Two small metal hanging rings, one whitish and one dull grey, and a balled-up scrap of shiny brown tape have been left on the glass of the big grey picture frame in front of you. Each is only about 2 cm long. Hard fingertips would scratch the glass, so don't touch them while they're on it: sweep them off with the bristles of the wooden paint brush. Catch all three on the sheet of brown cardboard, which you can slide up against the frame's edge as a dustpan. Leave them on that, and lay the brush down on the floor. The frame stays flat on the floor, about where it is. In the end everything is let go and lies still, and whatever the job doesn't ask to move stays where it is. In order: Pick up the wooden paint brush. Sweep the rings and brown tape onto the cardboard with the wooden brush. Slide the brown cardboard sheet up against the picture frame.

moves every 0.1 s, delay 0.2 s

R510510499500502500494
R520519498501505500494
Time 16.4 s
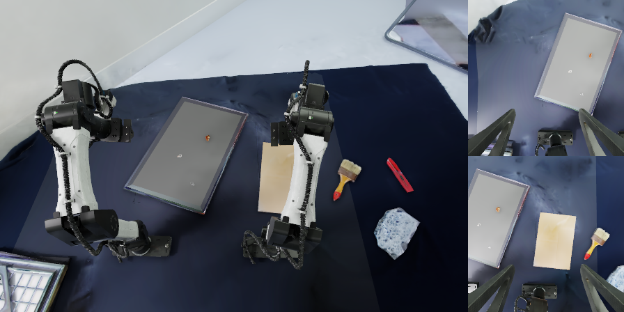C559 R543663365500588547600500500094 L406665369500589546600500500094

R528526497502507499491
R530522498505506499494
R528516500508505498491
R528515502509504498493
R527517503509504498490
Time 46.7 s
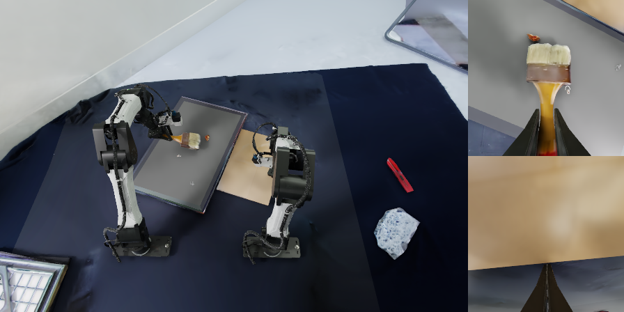C559 R546739367513599499544496590000 L433722405549587497507492401023

R499476492500499512500 L498487514509500499490
R502469495503497517500 L499490509506499499490
R507461502509496520500 L499492505504499499490
R505457507513494522500 L499492503503499499490
R501457507514492524524 L500493501
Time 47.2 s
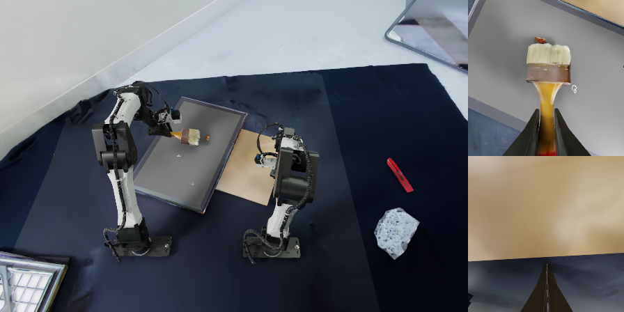C559 R548736364498600497547503588000 L432720409549587502506499400023

R499458506514491525524 L500496500
R498458505514490525539
R497457505514490526524 L501502498
R495460503513490525536 L500503498
R493466502511491523524 L500503498
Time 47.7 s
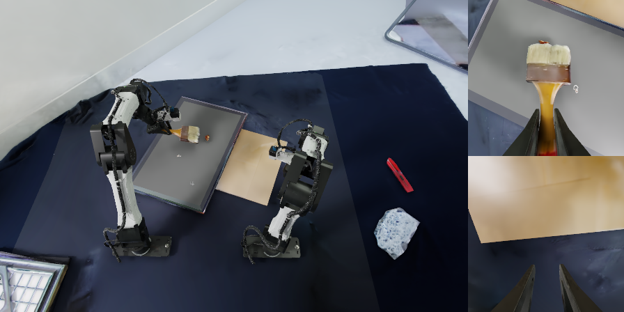C559 R553723367468594514544502590052 L432717410549587505506502400023

R491473499509492521512 L500502498
R490479498506493516500 L500502498
R492480499505494513524 L500502498
R493480500505495512524 L500502499
R495479500505496512512 L500502499
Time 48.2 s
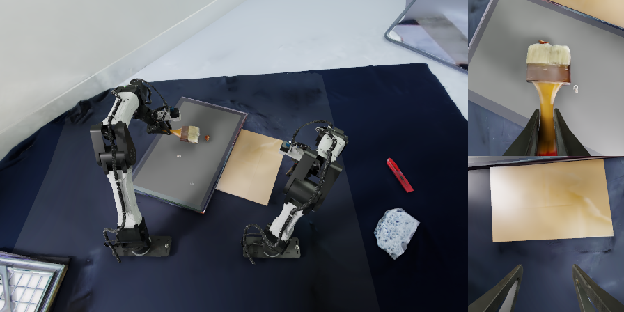C559 R553718368452585519539502592082 L432717410549587505506502400023

R496479499505497512500 L500502498
R496479499505497513500 L500502499
R495481499504497512500 L500502499
R495484499503497509500 L500502499
R494485498502497506500 L500502499
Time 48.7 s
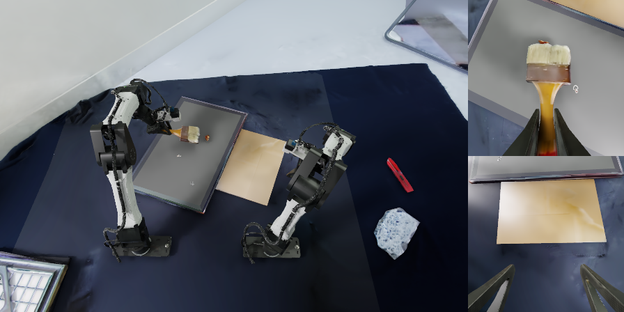C559 R554714368442578522537501593093 L432717409549587505506502400023

R494486498502498505500 L500502499
R495487498501499504500
R495488498501499504500
R496488498501499504500
R496490499501499503500
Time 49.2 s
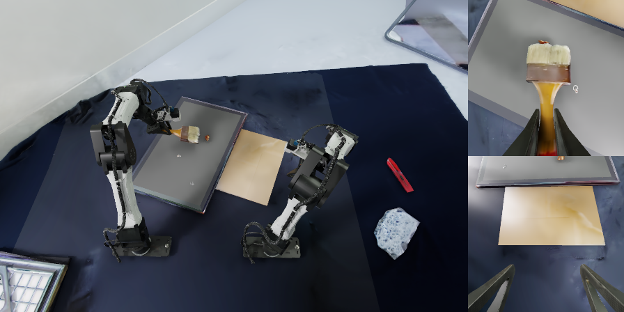C559 R553713368440577522535501594093 L432717409549587505506502400023

R497493499
R497496498
R499498499
hold
hold
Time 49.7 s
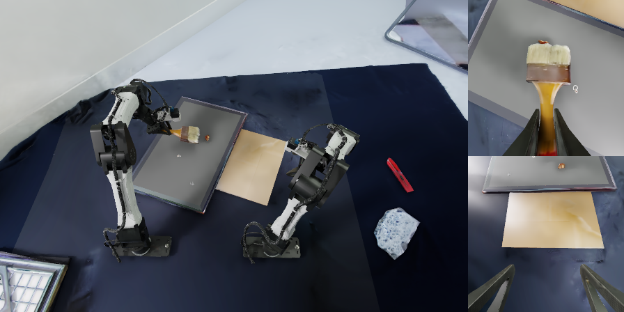C559 R552711368437575522534501594093 L432717409549587505506502400023

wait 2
L497509501
L494516503499501501490
L492523505500502501490
L490528508500503501490
L496530507500503501490
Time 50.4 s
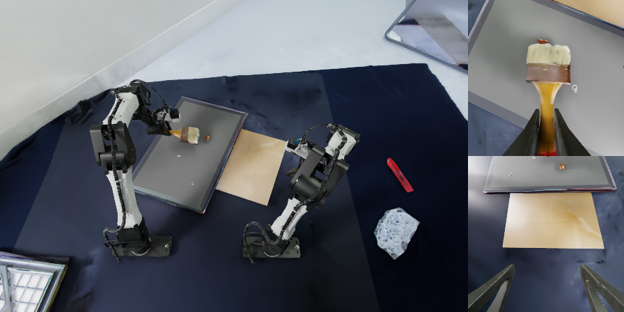C559 R552711368437575522534501594093 L431719409549587504507501400023

L502528506500504501490
L515520506502504501490
L526515507502503501490
L536514506501503501490
L545510507
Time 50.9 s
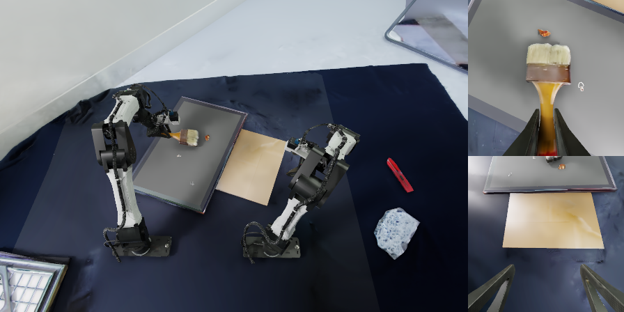C559 R552711368437575522534501594093 L433725410549587503506500400023

L547509507
L545509507
L543509507
L542509508
L543510508
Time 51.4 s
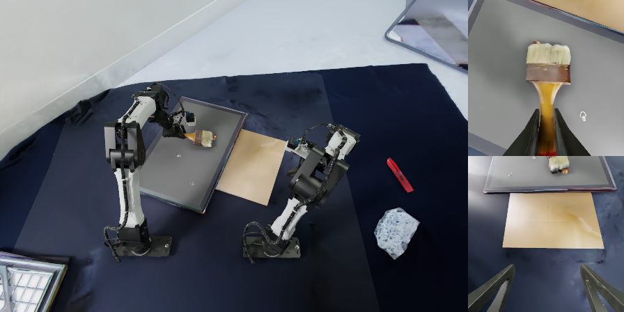C559 R552711368437575522534501594093 L449726410550587502503500400022

L543511509
L543511511502498502490
L543510514503498502490
L544509515504498503490
L545509515503499503490
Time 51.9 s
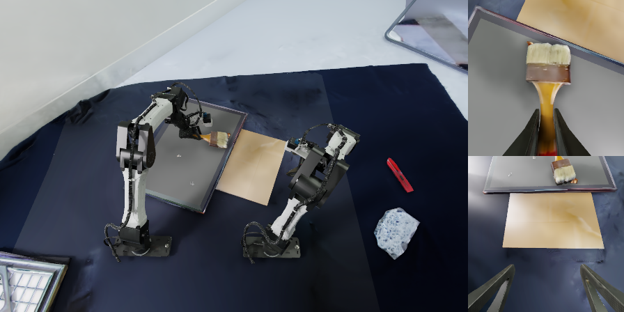C559 R552711368437575522534501594093 L466726409551586500503498400023

L545509514503499503490
L544510514503498503490
L530494511503498503490
L517477511503498502490
L503468506503498502490
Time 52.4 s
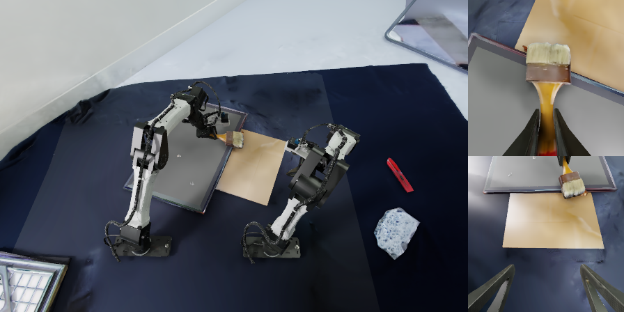C559 R552711368437575522534501594093 L484726411550587501503499400023

L495470497502498503490
L482485482499497506490
L474486475500497506490
L467483472503496506490
L466479479507496504490
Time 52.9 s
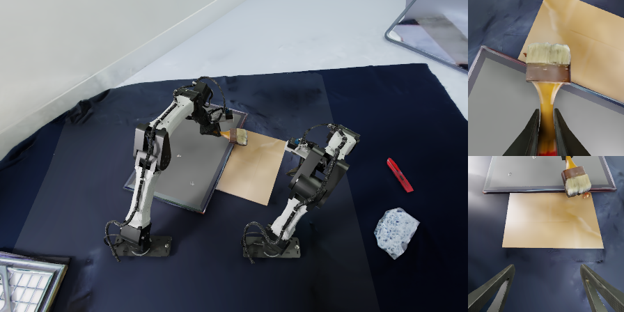C559 R552711368437575522534501594093 L482722406547588497504494400023

L467481483509496504490
L469485486510497504490
L470488485510497505490
L470490485510498505490
L469489485510498505490
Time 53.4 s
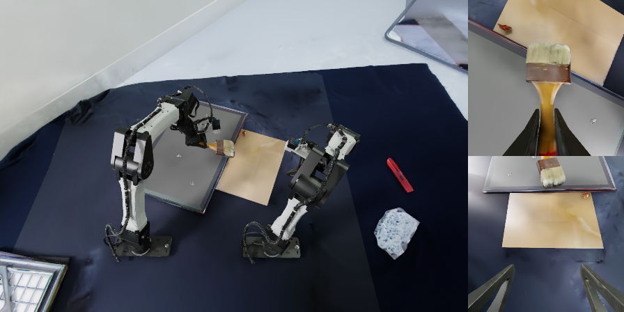C559 R552711368437575522534501594093 L468719391543590496511491401023

L468489485510498505490
L467490484510499505490
L467491483509499505490
L467492482509500506490
L467493481508500506490
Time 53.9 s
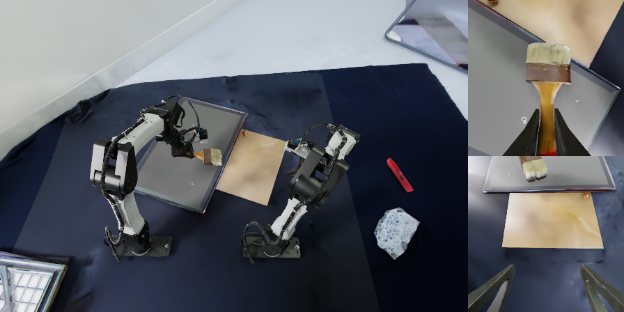C559 R552711368437575522534501594093 L454717377539592500517492402023

L467493480508500507490
L466494479507500507490
L466494479506500507490
L465495476505501507490
L464497472503501508490
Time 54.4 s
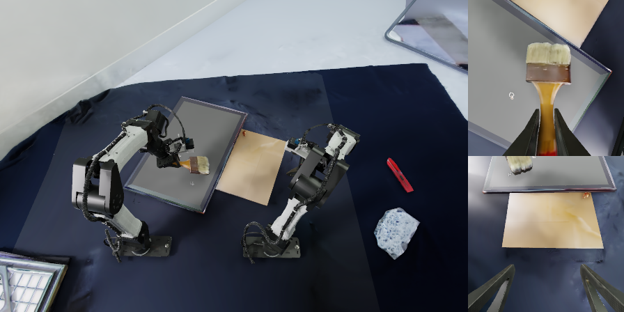C559 R552711368437575522534501594093 L442715367536593506522497403023

L464498468502501508490
L466498469501501508490
L470498472501502508490
L475498477500503507490
L482500484500503506490
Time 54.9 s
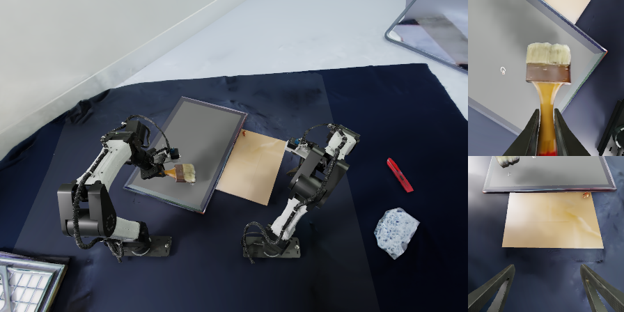C559 R552711368437575522534501594093 L430714356531595509527500404023

L484500486500503506490
L485500486500503506490
L485500486500503506490
L486500488500503505490
L488500489499503505490
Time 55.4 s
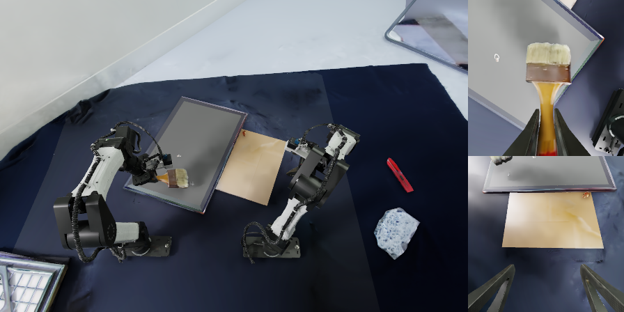C559 R552711368437575522534501594093 L426713352529595509527501404022

L488500489499503505490
L489500489499503505490
L488500488499502505490
L490500491499502505490
L492500493499503505490
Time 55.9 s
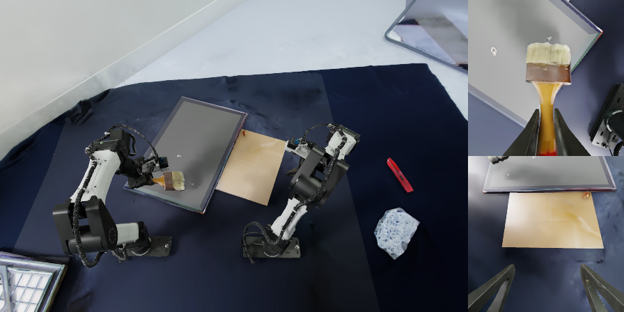C559 R552711368437575522534501594093 L423713349529595509528501404022

L494500494500503504490
L494500495500503504490
L494500495500503504490
L495500496499503504490
L496500497499502503490
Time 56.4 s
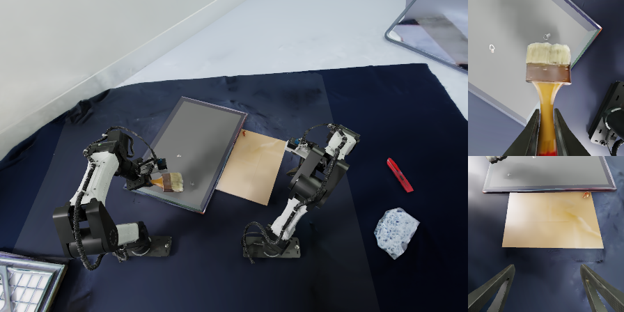C559 R552711368437575522534501594093 L423713348528596509527501404022

L497500498
L498500499
hold
hold
hold
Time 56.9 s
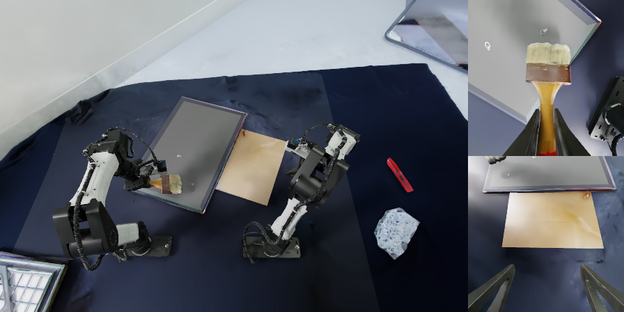C559 R552711368437575522534501594093 L422714347525596508525501403022

hold
L500508501
L501516500500500498490
L502523501500500497490
L503525505501500496490
L509519511503501496490
L516515514503501496490
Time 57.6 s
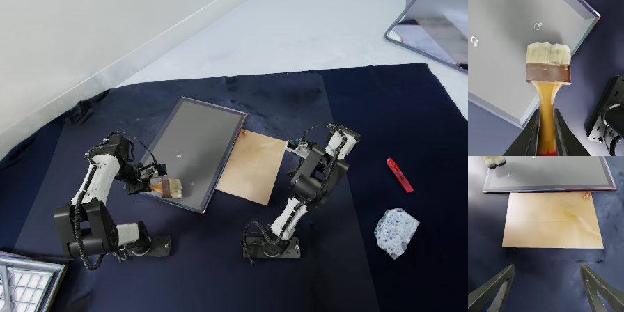C559 R553711368437575522534501594093 L421719344526596504526498403023

L527511517503500497490
L535511518502499497490
L541510518501498498490
L542509518500496498490
L543509519500494498490
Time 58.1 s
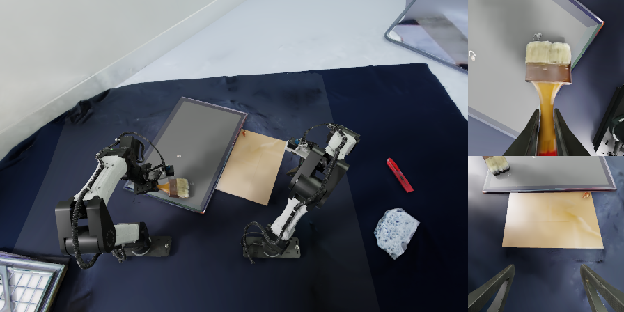C559 R553711368437575522534501594093 L430721348528596506521500402023

L542507521501493499490
L543506524502493499490
L543503526503493500490
L544502528503493500490
L544502528504494499490
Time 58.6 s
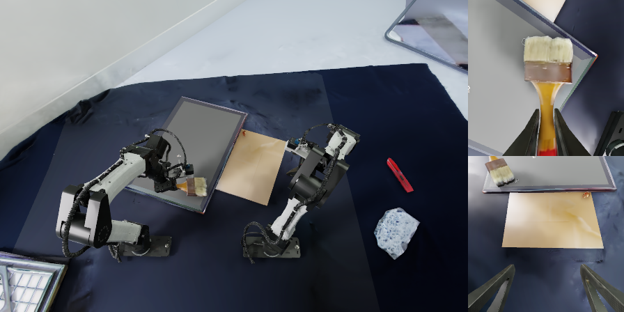C559 R553711368437575522534501594093 L447724350528596502520496402023

L545502528504494499490
L546502528504494499490
L548502528505494499490
L549502527505495498490
L537486523505495498490
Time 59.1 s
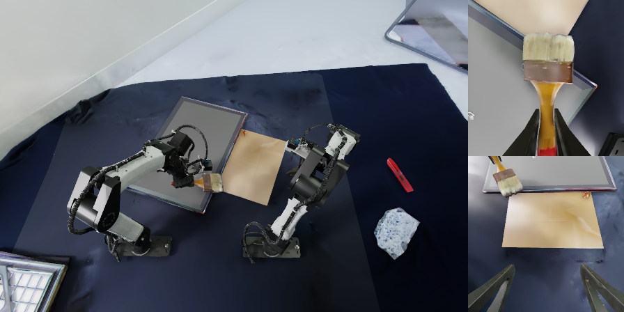C559 R553711368437575522534501594093 L463726355526597501522496402023

L526470521505495497490
L513461518505496497490
L504462512502497499490
L487474509500499501490
L475482512500501501490
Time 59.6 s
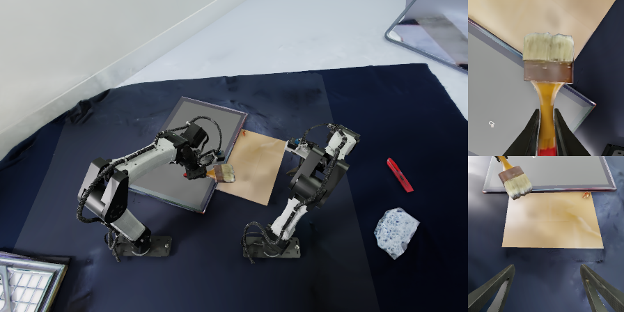C559 R553711368437575522534501594093 L470717360528596506524499403023

L464489516501502502490
L463491518502504501490
L467490518503507500490
L468490519504508500490
L468491520503508500490
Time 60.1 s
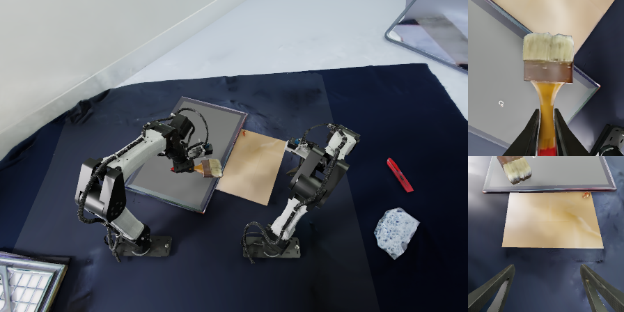C559 R553711368437575522534501594093 L455715365523597503526497403023

L468493519502508500490
L467496519501508501490
L467500519500508501490
L466502518499509501490
L465502518499508501490
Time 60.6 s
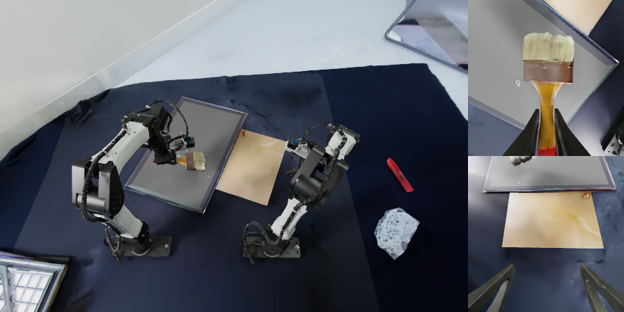C559 R553711368437575522534501594093 L439712372521598505522500402023

L464502518500508502490
L464502518499508502490
L463502518499508503490
L462503518499508503490
L464503516498508503490
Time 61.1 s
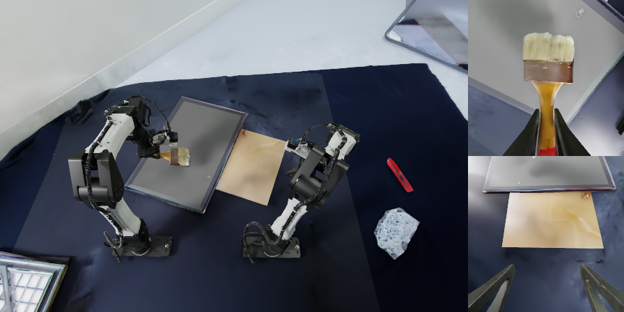C559 R553711368437575522534501594093 L421711379519598504517501401022

L469504513498507503490
L475504511498506502490
L485505507498505501490
L487505506498504501490
L488505506497504501490
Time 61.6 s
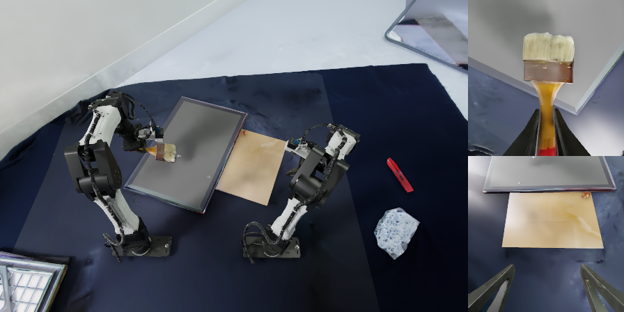C559 R553711368437575522534501594093 L410711383516599503512501401022

L488505507497503501490
L488505507498502501490
L490505505498502501490
L491505505498502501490
L491505506498502501490
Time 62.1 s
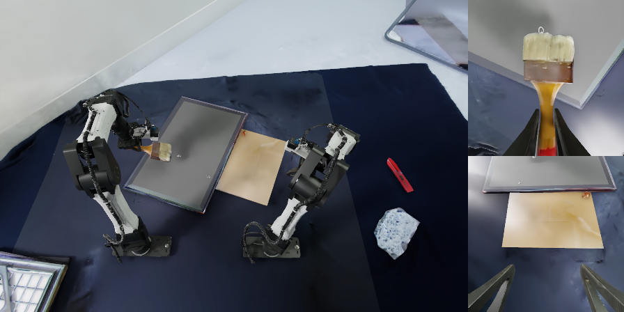C559 R553711368437575522534501594093 L406711384515599503510501400022

L491506506497501500490
L493507505497501500490
L496506504
L498506502
L499506503
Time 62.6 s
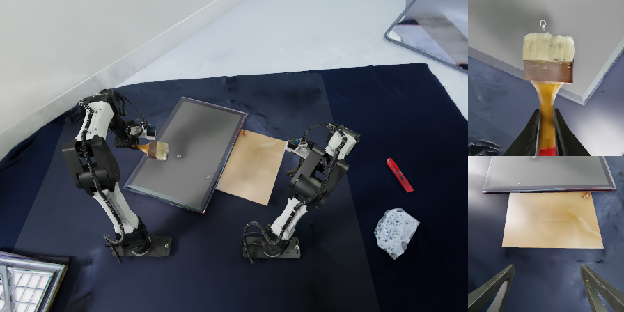C559 R553711368437575522534501594093 L403711386515599502508501400022

L499506503
L499506503
L499505502
L500503501
hold
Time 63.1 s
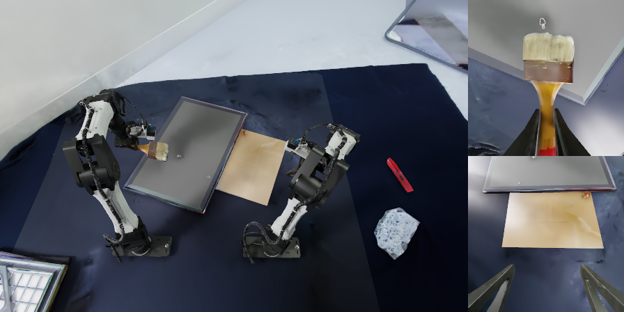C559 R553711368437575522534501594093 L403712386515599501508499400022

hold
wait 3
L501509500
L501517501
L501525501501500499490
L501532502
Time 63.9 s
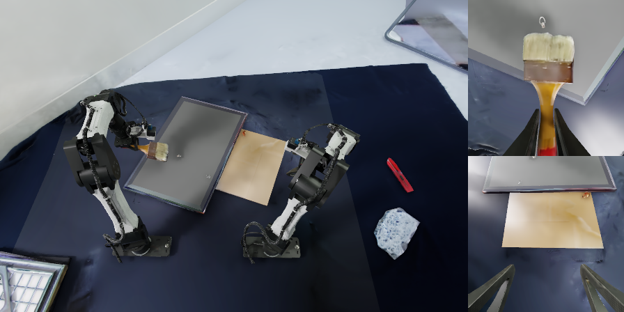C559 R553711368437575522534501594093 L403713386515599500508498400022

L505529505
L508523508504500499490
L518516509504500499490
L527512509504500499490
L539509509503499499490
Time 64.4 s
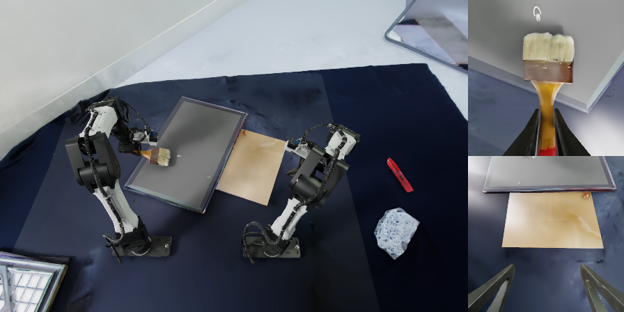C559 R553711368437575522534501594093 L405721385515599499507497400022

L545507508503498499490
L546506507503497499490
L546505507503496499490
L545504507503496499490
L545504507503495498490
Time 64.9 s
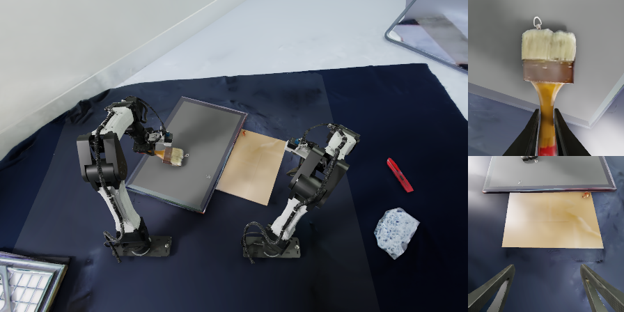C559 R553711368437575522534501594093 L421723387515599498504497400023

L544504507503495498490
L544505508503495498490
L545506509502495498490
L546506510502495498490
L547505512503495498490
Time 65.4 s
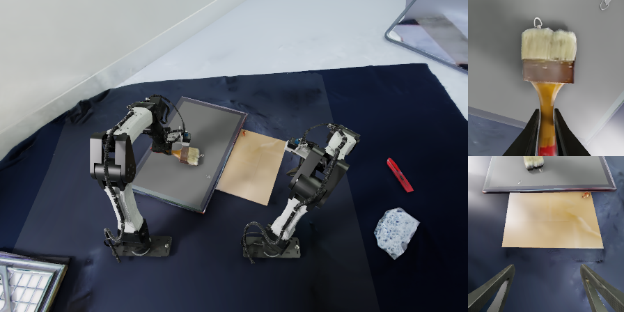C559 R553711368437575522534501594093 L438724388515599498504497400023

L547504512504495498490
L547504513504495498490
L547503514504495499490
L546503514504495499490
L546503513504495499490
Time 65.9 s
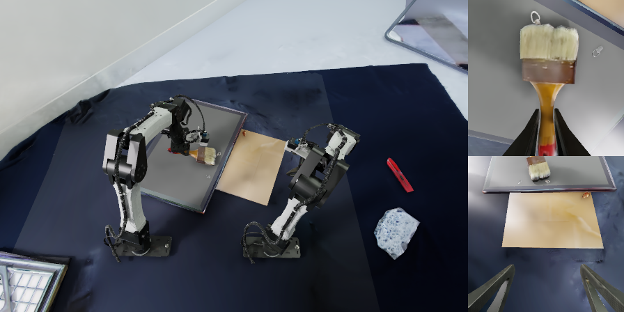C559 R553711368437575522534501594093 L454725389515599498504497400023

L545503511503496499490
L545503511503496499490
L545503509502496499490
L545503506501496499490
L531487504501495499490
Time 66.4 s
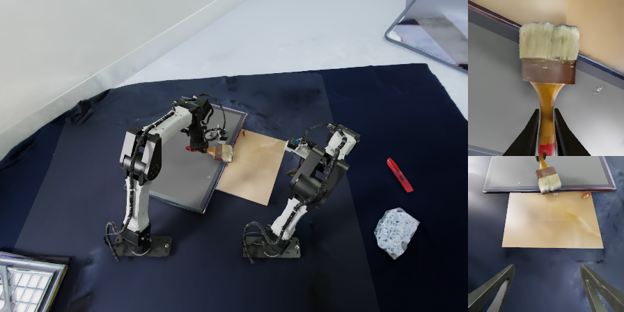C559 R553711368437575522534501594093 L472727393515599500504499400023

L517472502501495499490
L504461499500496500490
L499459498
L486471489499499502490
L474485482499501504490
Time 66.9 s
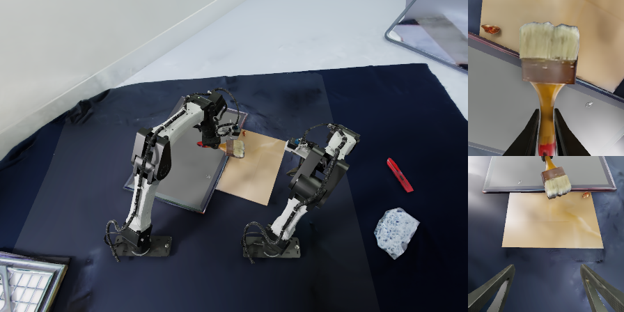C559 R553711368437575522534501594093 L481717394516599502505501400023

L463492476499503505490
L457487477502504504490
L458481482506505502490
L460482484507506502490
L462486485507507501490
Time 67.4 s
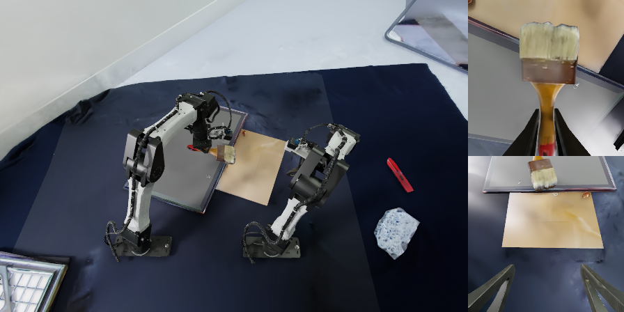C559 R553711368437575522534501594093 L466716383508600494503494400023

L463490487507508502490
L463492487508508502490
L463492488508508502490
L466492489508508501490
L470492492508507501490
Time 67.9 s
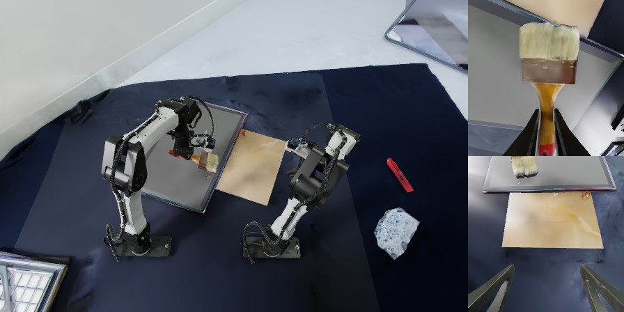C559 R553711368437575522534501594093 L451715375503600493496493400023

L475493494508506501490
L484494498507505500490
L487495499507504500490
L488496499507504500490
L487496497506503500490
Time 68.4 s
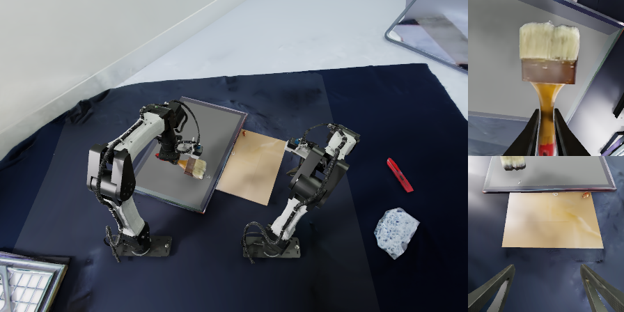C559 R553711368437575522534501594093 L442714371500600494490494401022

L488495499507502500490
L490495500507502500490
L491496499506502500490
L491496499506502500490
L490496500506502500490
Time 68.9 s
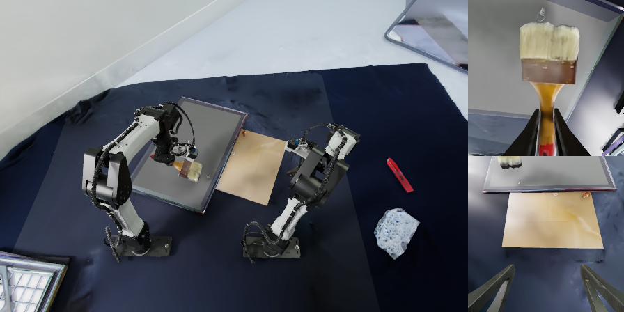C559 R553711368437575522534501594093 L438714369499600495487495401022

L492496501506501500490
L495496502506501500490
L498496502506500500490
L498496502506500499490
L498496502506500499490
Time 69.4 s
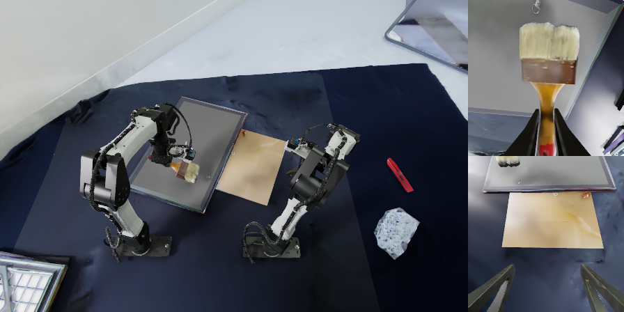C559 R553711368437575522534501594093 L436714368498600495486495401022

L499496502506500499490
L499496503505500499490
L499498504504500500490
L499501503
hold
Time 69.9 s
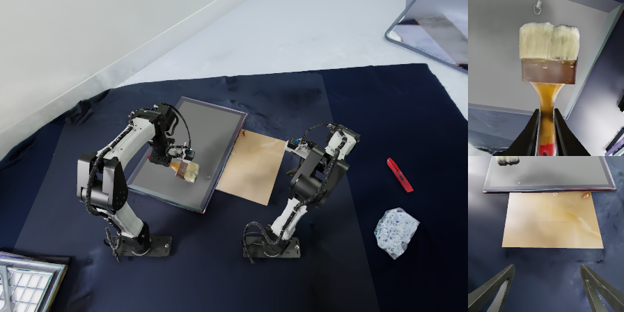C559 R553711368437575522534501594093 L436712368499600500486499401022

hold
hold
hold
hold
L500508499499500498490
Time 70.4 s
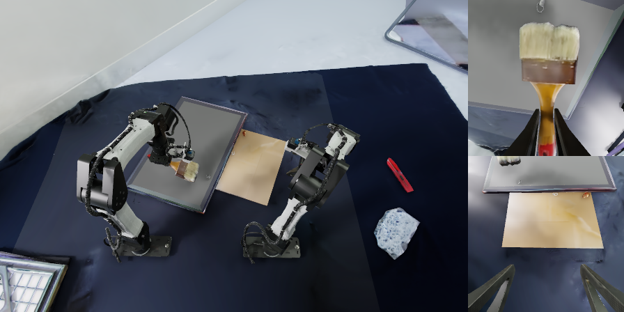C559 R553711368437575522534501594093 L435713369498600500486500401022

L500516500499500495490
L500523500499500493490
L503524502500500491490
L509522504500500490490
L513520505500501490490
L521516504500501492490
